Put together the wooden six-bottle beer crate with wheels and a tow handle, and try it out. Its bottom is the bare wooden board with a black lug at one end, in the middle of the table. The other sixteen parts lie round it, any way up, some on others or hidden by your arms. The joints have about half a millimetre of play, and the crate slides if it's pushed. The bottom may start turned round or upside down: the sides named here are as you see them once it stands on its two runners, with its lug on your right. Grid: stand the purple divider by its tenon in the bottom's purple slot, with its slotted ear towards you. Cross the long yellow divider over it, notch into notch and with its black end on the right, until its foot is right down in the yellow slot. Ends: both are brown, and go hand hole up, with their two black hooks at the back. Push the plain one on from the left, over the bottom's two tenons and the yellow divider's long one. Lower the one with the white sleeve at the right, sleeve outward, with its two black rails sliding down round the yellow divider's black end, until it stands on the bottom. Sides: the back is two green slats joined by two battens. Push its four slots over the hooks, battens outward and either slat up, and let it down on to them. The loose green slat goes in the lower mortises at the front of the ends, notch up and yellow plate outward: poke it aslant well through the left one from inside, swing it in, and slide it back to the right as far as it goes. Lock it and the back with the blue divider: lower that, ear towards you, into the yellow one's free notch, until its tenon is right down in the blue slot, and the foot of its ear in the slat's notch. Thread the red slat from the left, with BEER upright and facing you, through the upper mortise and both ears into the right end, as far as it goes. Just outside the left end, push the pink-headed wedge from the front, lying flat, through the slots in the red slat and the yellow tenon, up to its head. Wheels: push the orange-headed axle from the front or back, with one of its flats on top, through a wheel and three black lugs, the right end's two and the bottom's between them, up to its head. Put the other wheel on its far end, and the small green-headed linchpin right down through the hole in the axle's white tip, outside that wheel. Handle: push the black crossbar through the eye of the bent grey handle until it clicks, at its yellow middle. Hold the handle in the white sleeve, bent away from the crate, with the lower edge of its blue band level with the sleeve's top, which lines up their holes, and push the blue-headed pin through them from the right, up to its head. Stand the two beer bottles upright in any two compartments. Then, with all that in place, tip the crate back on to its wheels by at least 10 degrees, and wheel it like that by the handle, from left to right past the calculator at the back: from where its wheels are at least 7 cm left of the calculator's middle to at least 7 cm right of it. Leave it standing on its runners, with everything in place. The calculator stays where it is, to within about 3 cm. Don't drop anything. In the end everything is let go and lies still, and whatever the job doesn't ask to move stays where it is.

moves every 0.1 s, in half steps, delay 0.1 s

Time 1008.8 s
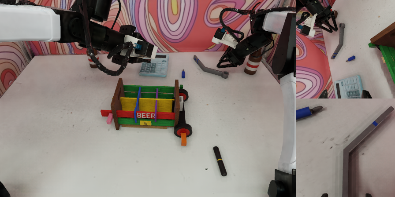C543 R571610422448579534551496586036 L501571376578552533471579445036

R482556511489502496500
R483556506489502496500
R482558503489500496500
R482562503489500496500
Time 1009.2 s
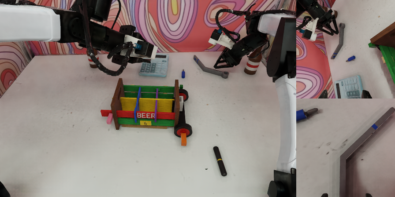C543 R569612424449579533552498586036 L501571376578552533471579445036

R485562505490500497500
R489556507493500496500
R487554511496500495500
R488552509496500495500
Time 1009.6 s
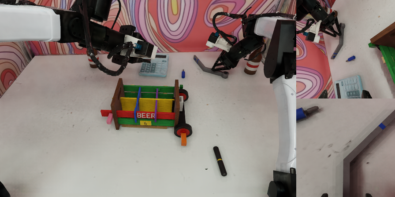C543 R568615424449580531552500586036 L501571376578552533471579445036

R489552507493500496500
R490554501491500495500
R493552500491500495500
R495546501493500496500
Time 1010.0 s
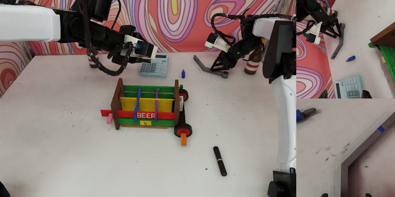C543 R567616425449580532552499586036 L501571376578552533471579445036

R493544500493500496500
R493540500495500497500
R496524502
R501506503
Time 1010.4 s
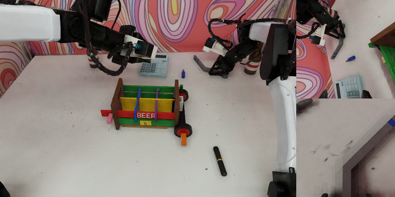C543 R566621424450581530552501586036 L501571376578552533471579445036

hold
hold
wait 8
R501502498498500499463
R500502500498500499463
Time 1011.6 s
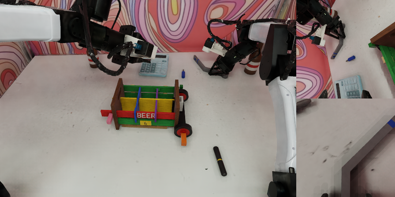C543 R566621425450581530552500586025 L501571376578552533471578445036

R501504498498500499486
R501502498498500499493
R501502498498500499493
R501502498498500499493
hold
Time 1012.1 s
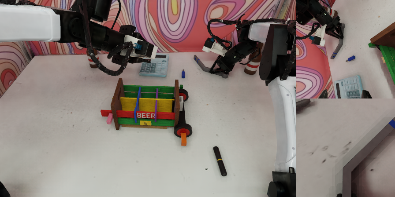C543 R566621425450581530552500586008 L501571376578552533471578445036

hold
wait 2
R500474500
R500448500
R477422473491504504493
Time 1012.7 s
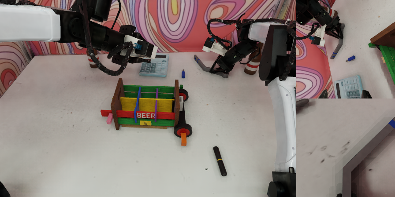C543 R566621425451582530552500585008 L501571376578552533471578445036

R453402442482506511493
R435402425478508515493
R426388420479510516493
R429388426481512517493
